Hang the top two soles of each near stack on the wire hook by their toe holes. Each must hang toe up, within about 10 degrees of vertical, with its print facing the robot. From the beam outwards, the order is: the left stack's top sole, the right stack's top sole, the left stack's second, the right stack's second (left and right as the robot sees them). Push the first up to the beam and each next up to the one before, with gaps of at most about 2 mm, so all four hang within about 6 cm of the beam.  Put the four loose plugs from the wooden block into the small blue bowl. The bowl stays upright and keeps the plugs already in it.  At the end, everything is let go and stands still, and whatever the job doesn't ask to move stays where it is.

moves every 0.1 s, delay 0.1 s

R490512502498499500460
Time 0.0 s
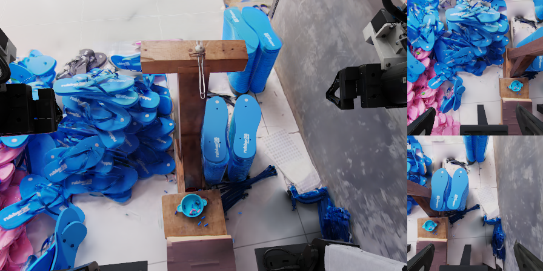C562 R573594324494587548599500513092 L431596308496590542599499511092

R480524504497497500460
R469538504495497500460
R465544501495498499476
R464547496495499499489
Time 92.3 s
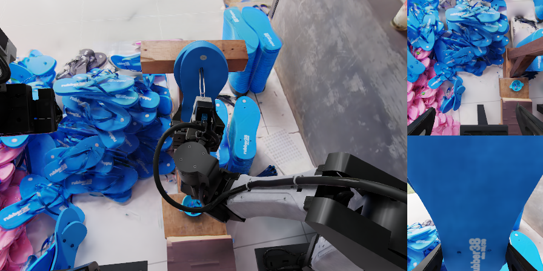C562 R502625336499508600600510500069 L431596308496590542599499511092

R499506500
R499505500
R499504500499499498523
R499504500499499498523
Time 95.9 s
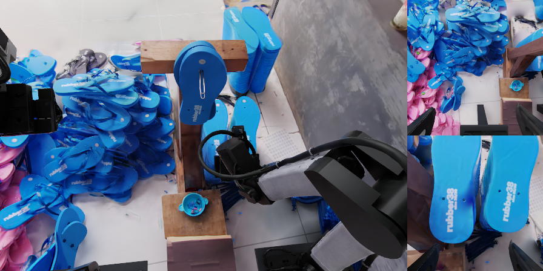C562 R526682328493584553599500514080 L431596308496590542599499511092

R472510511489490503500
R481508506493493502500
R489507503495495502500
R493506502497497502500
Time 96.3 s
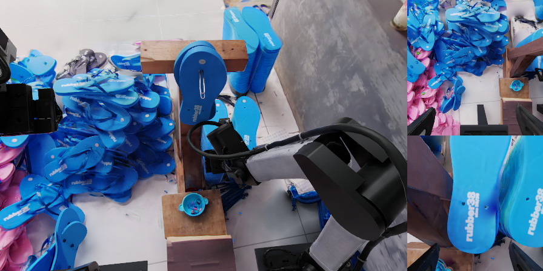C562 R522683329489587548598502519080 L431596308496590542599499511092

R495506502498498501500
R495506502
R496506502
R496504502
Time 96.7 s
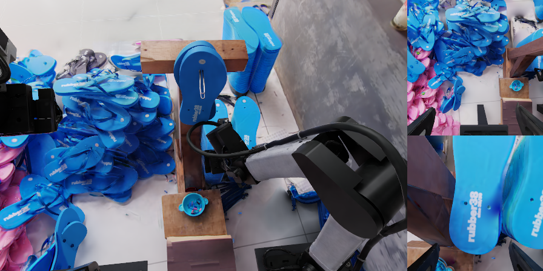C562 R521684329488588546598502520080 L431596308496590542599499511092

R497502502
R498500502
hold
hold
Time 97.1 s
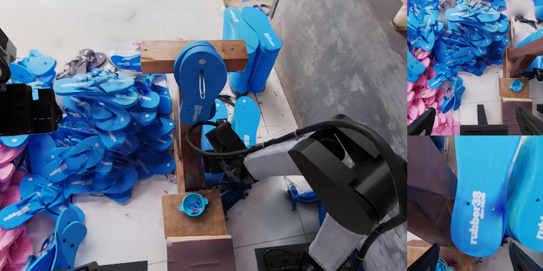C562 R521685329487588545598503521080 L431596308496590542599499511092

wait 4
R500503502
R501506503
R501508503
R501506501
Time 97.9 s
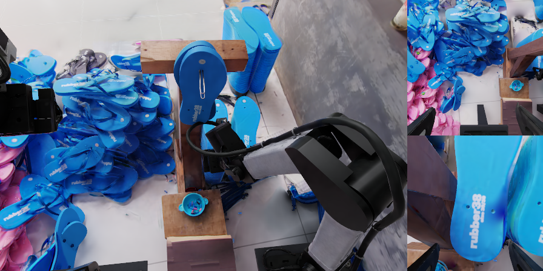C562 R521686330487588546598503521080 L431596308496590542599499511092

R501506501
R501506502
R501506502
R502506503500498500500
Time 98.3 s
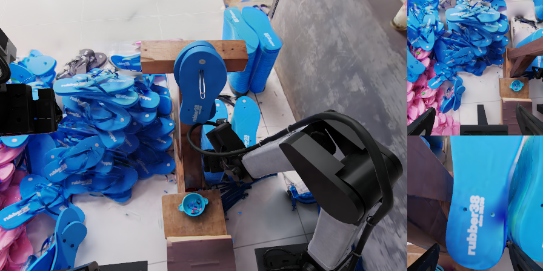C562 R521688331487588546598503521080 L431596308496590542599499511092

R503504504500497501500
R503504502
R504503501498497501500
R505503500498496501500
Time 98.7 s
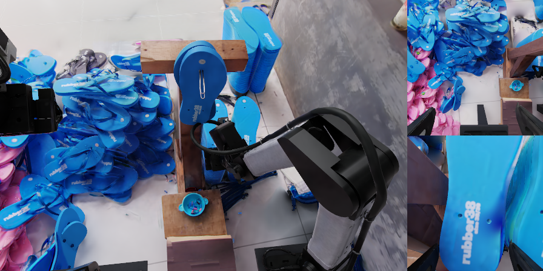C562 R522689333485588546597505523080 L431596308496590542599499511092

R506502502498495501500
R506502500498496500500
R505502500498495500500
R507502501499495500500
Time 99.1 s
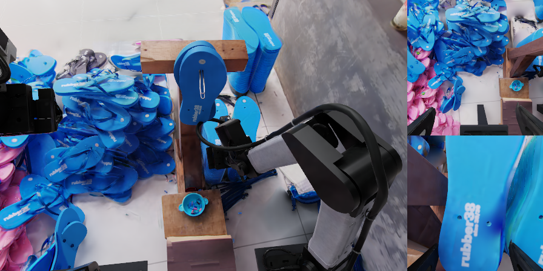C562 R523689334482588544596507526080 L431596308496590542599499511092

R508502502499495500500
R506501504498496499500
R503501504496497498500
R500500506496497498500
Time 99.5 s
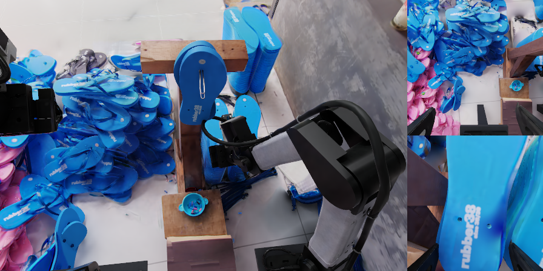C562 R524689336480589541595508530080 L431596308496590542599499511092

R499499508496498499500
R499499506496498499500
R499500506495498499500
R499500505493498498500
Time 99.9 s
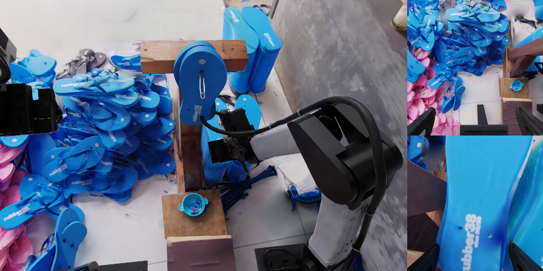C562 R524689338481591537595508531080 L431596308496590542599499511092

R499501506492499498500
R499500506495499498500
R499500506494500498500
R500502503490500497500
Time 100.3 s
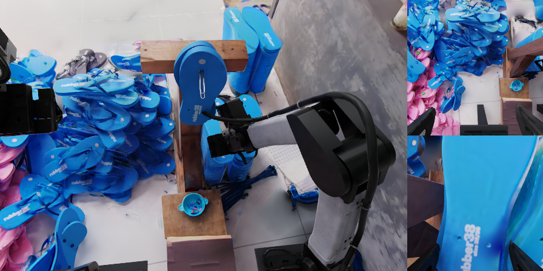C562 R524688341483594530595507530080 L431596308496590542599499511092

R499502503491500498500
R499501505490503498500
R500501503488505497500
R499502503487508497500
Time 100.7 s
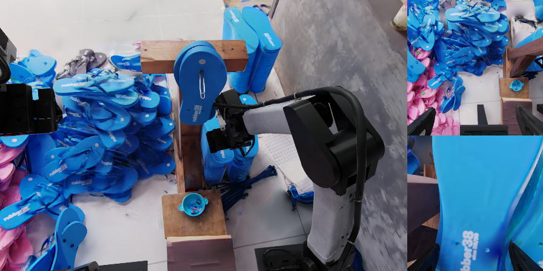C562 R524689342488598517596507529080 L431596308496590542599499511092

R499502503486510497500
R500503501485510497500
R500504500486509496500
R500503499491507498500
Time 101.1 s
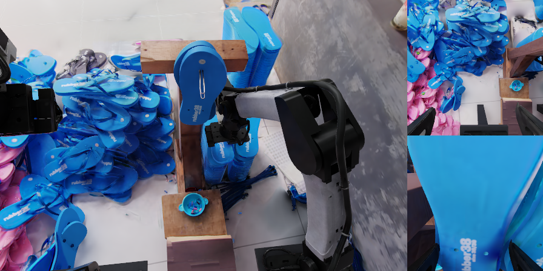C562 R524689343494600502598505521080 L431596308496590542599499511092

R500503499496505499500
R501501497497504500500
R501501496497503500500
R501502495498502500500
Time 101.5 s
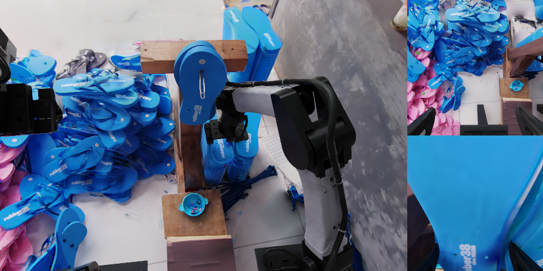C562 R524689344495600500598505518080 L431596308496590542599499511092

R500502495498502500500
R500502495
R500502495
R500502496
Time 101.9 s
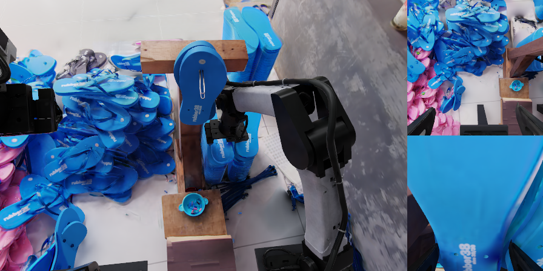C562 R524690344494600499599506516080 L431596308496590542599499511092

R500501497
R501501497
R501501497
R501501497
R501501497
R500501498
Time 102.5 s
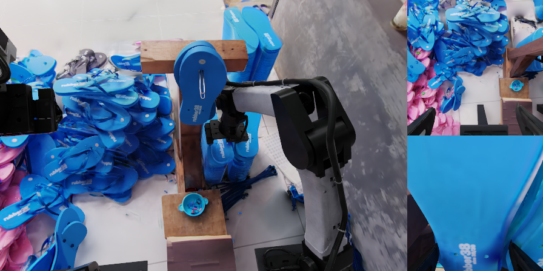C562 R524690343494600499599506516080 L431596308496590542599499511092

hold
hold
hold
R500500500500500500460
R500500500500500500460
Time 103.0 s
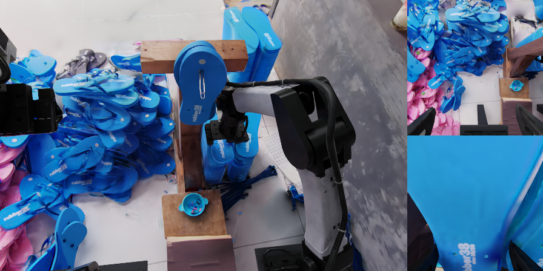C562 R524690343494600498599506516069 L431596308496590542599499511092

R501500500500500499460
R501500500500500499460
R501500500500500499460
hold
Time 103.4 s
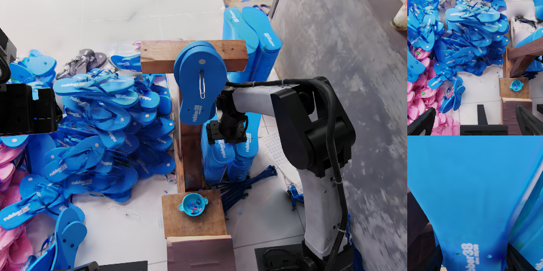C562 R524690343494600498599506516069 L431596308496590542599499511092

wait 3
R501492501505500505490
R500485501510501510490
R499475496514500515490
R499468494516500518490
R504464495517501516490
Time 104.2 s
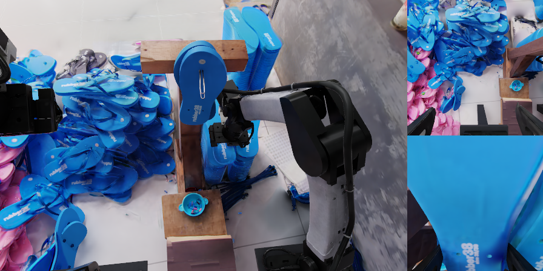C562 R525688341484598510598514515069 L431596308496590542599499511092

R507461500519502513490
R514455503521504510490
R520451503523506508490
R522451500524507506490
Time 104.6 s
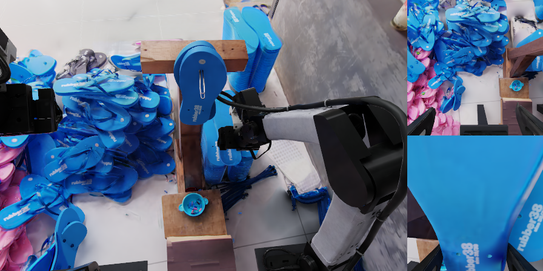C562 R531676338474591533596522515069 L431596308496590542599499511092

R522453496525508504490
R519460489525509501490
R517465484525510499490
R512470480525510497490
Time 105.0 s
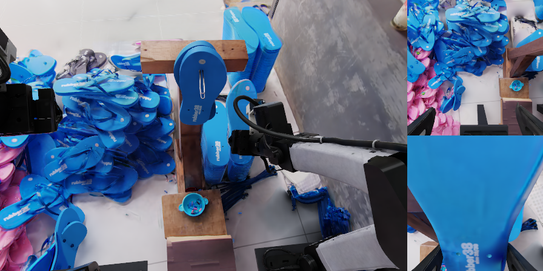C562 R537666333476579557597520513069 L431596308496590542599499511092

R506473477525509496490
R502475476526508497490
R501475477527509497490
R499474477527508498490
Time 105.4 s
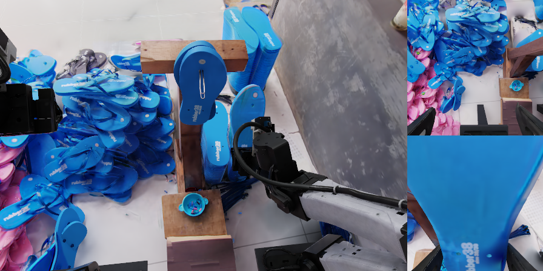C562 R534661322479562576598513517069 L431596308496590542599499511092

R499471479527509499490
R496466481527509500490
R494461482528508501490
R489454483528508501490
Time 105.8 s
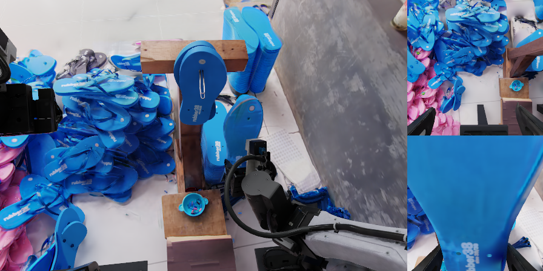C562 R528654315478543588597508521069 L431596308496590542599499511092

R486450483528509500490
R479447487525510497490
R474447491522512493490
R467444502519512493490
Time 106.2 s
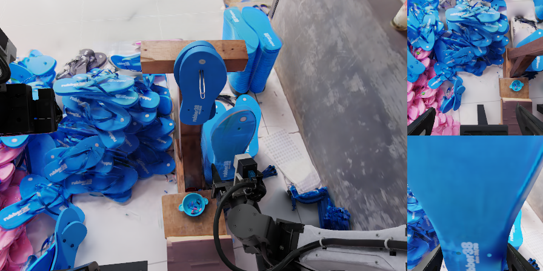C562 R515638309480517596598502520069 L431596308496590542599499511092

R465448510516512492490
R479464512510510491490
R489478510506507492490
R497484508504505496490
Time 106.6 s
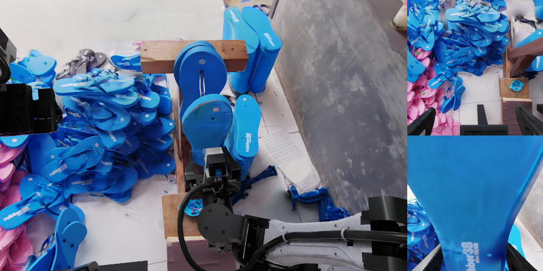C562 R508630311488509599599493513069 L431596308496590542599499511092

R496486508503503499490
R495485509503503500490
R495485509502502501490
R495486508502502502490
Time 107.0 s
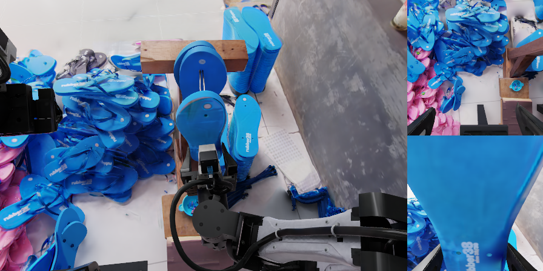C562 R507629313490508599599489511069 L431596308496590542599499511092

R497488506502501503490
R497489504502501503490
R497489503502500503490
R497489503501500503490
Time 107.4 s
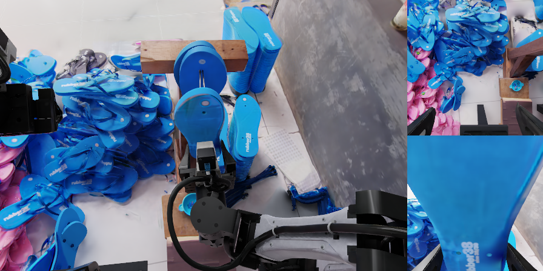C562 R506628314490507599599488510069 L431596308496590542599499511092

R498489503501500503490
R498490502501500503490
R499492501
R499493500
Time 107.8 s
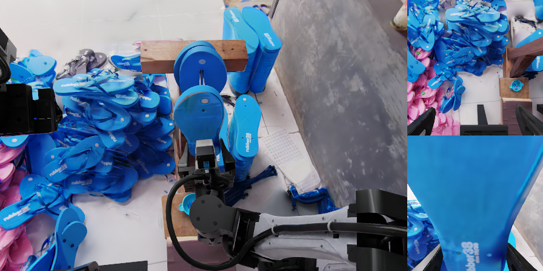C562 R506627315491507599599489510069 L431596308496590542599499511092

R499494500
R499496500
hold
hold
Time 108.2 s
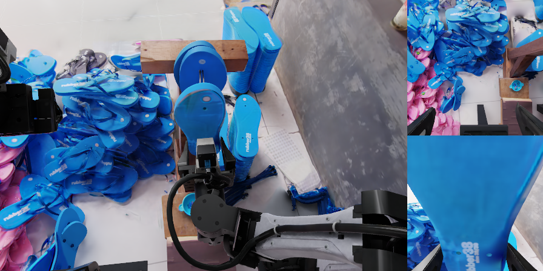C562 R506626315491506599599490510069 L431596308496590542599499511092

hold
R499501502
R498501504500498500490
R497501505
R496503505499496499490
R496504505499496499490
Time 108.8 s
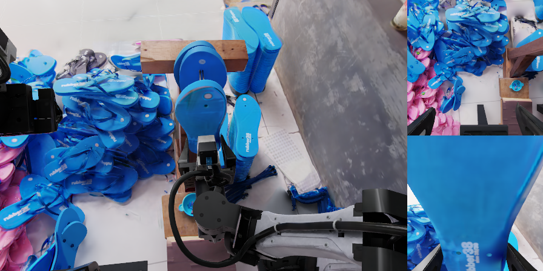C562 R506625316490506599599492511069 L431596308496590542599499511092

R496504505499496499490
R497504505499497499490
R497504505499497499490
R497504506
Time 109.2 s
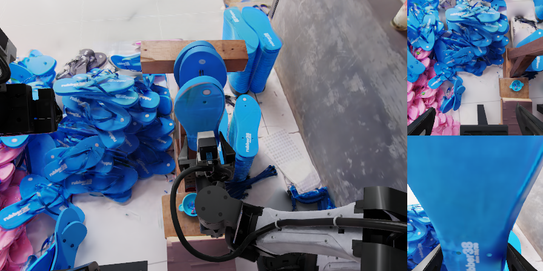C562 R505625318487506599599492513069 L431596308496590542599499511092

R497504507
R497503508499500499490
R497503509
R498505507
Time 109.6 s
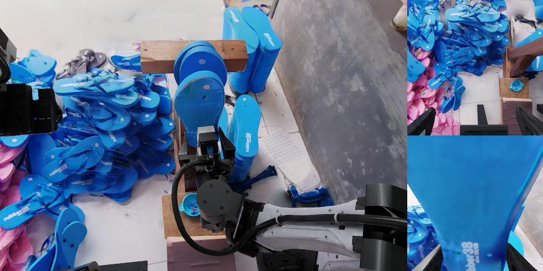C562 R505624320486506599599493514069 L431596308496590542599499511092

R498507508499502497490
R498507509499503497490
R499506508500503497490
R499506508500502497490
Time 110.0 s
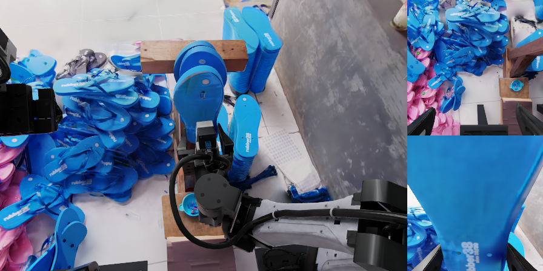C562 R504624323488506599599493513069 L431596308496590542599499511092

R499506509500503497490
R499506508499502498490
R499505508499502498490
R499505508499502498490
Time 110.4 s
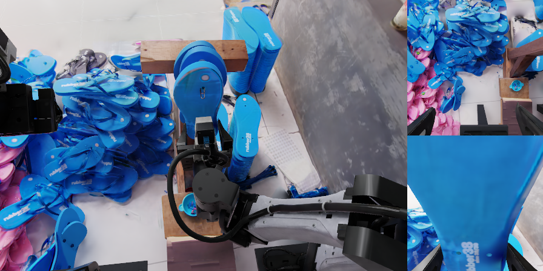C562 R505624325490506599599492510069 L431596308496590542599499511092

R499505508499502498490
R500500500500500500490
R500500500
hold
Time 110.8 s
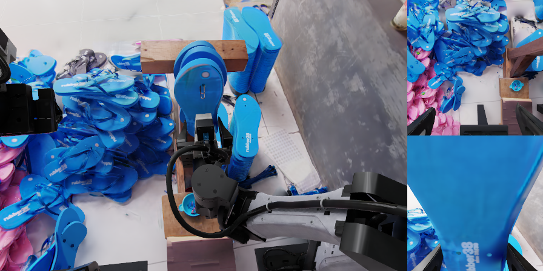C562 R505624327491506599599492509069 L431596308496590542599499511092

hold
R500502502500501499490
R500504505499502499490
R500505506
R499506508
R499507509499502498490
R499507508
R499507509
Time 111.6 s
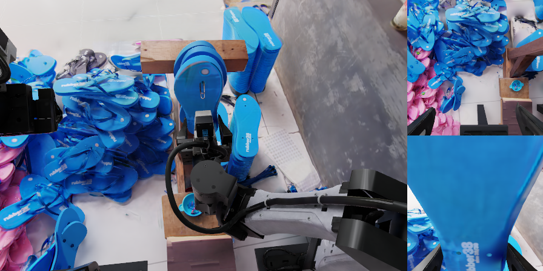C562 R505624329492506600599491508069 L431596308496590542599499511092

R499507510
R499507509
R499507508
R499507508
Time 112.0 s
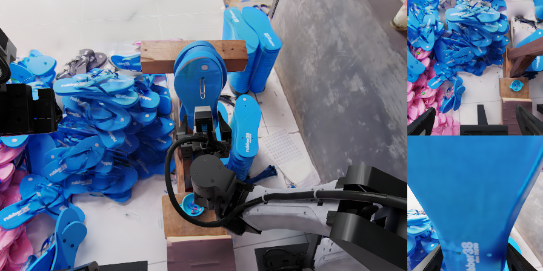C562 R505625331493506600599491508069 L431596308496590542599499511092

R499507508
R498507508
R499507505
R499507503
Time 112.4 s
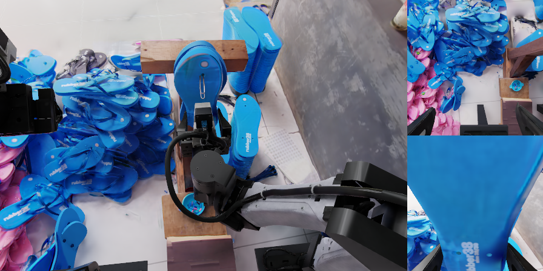C562 R505625333493506600599491508069 L431596308496590542599499511092

R499507502
R499507502
R499507502
R499507501
